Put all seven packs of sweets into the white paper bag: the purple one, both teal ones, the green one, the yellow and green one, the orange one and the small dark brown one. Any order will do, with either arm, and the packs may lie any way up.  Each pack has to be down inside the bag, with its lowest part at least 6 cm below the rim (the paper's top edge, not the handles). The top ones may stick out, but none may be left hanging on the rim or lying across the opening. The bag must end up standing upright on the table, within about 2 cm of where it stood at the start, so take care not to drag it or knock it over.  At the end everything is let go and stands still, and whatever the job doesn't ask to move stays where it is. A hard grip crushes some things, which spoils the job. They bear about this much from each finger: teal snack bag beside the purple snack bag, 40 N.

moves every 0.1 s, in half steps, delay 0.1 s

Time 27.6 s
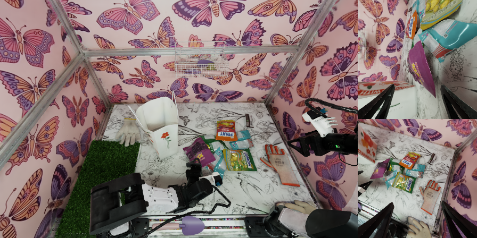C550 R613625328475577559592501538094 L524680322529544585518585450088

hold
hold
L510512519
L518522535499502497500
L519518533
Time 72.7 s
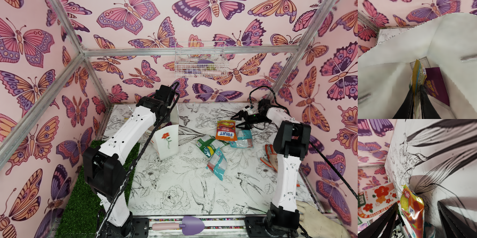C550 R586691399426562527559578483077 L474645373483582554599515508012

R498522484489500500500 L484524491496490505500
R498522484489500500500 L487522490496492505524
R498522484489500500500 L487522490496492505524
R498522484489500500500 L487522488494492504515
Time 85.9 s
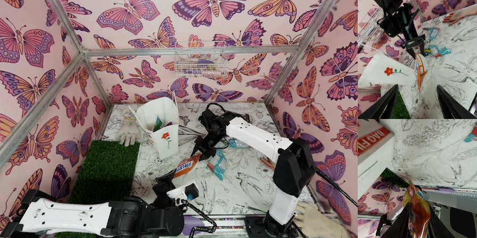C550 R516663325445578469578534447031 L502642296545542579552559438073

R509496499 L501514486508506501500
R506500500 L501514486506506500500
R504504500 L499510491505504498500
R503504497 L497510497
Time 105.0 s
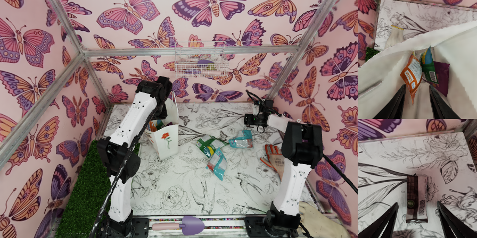C550 R615694405506580559599500489076 L469644370479593529596514525045

R498524506
R498524506
R497528503
R497530503
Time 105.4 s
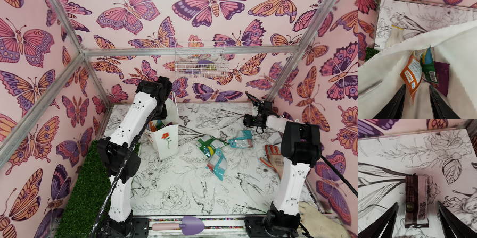C550 R615696405507579560599500489076 L469644370479593529596514525045

R497526501
R497524503
R496522500
R496522499
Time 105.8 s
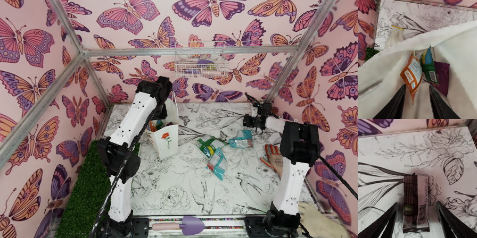C550 R616697406507579561599500489076 L469644370479593529596514525045

R495522496
R495522496496500500495
R495522496496500500495
R496522494495500502492
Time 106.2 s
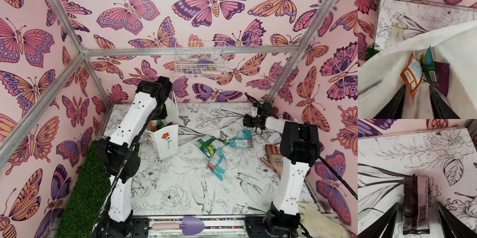C550 R616697406507578562599500489073 L469644370479593529596514525045

R496522494495500502492
R496522494495500502492
R496522494493500501492
R496522494493500501492
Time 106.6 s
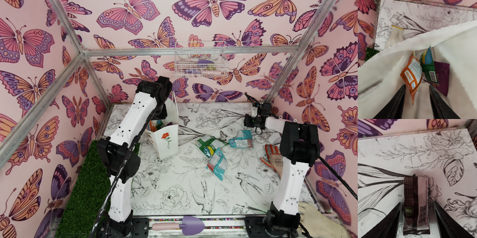C550 R616697406507578562599500489060 L469644370479593529596514525045

R496522494493500501492
R496522494493500501492
R497522492493500501492
R497522492493500501492
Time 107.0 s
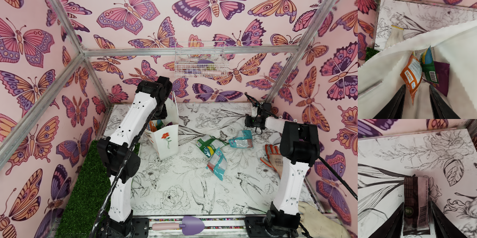C550 R616697406507578562599500489050 L469644370479593529596514525045

R497520492493500501492
R497522492493500501492
R497520492493500501492
R497522492493500501492
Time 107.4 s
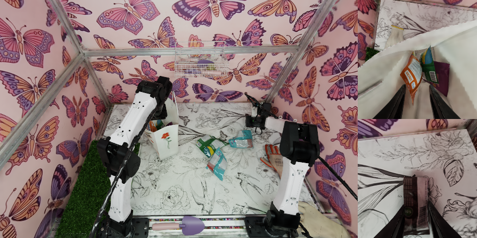C550 R616697407507578562599500488041 L469644370479593529596514525045

R497522492493500501492
R497522490493500501495
R497522490493500501506
R497522492493500501500
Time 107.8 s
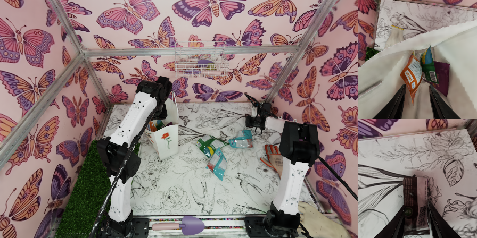C550 R616697407507578562599500488041 L469644370479593529596514525045

R497522492493500501500
R497522492493500501500
R497522492493498501500
R497522492493500501500
R497520490493500501500
R497520490493498501500
R497520490493500501500
R497520490493500501500
R497520490493500501500
R497520490493500501500
R497502490493500501500 L506480491504498500500
R497484490493498501500 L510464480511498500500
R493456486497496501500 L512452475513498499500
R488428482501492503500 L513442473518498499500
R485400479506488502500 L510434474520496497500
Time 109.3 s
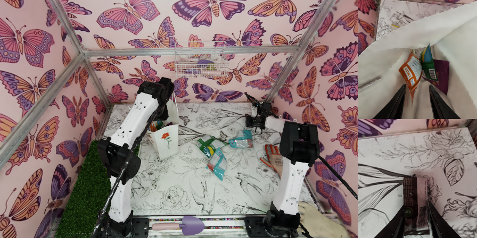C550 R615697406507580560599500488041 L471642367478593530596515523045

R485396483509488504500 L502444479519496497500
R484372491516488502500 L505446476517496496500
R484360496523486503500 L510444474517496494500
R484354491523484503500 L516436470522498494500
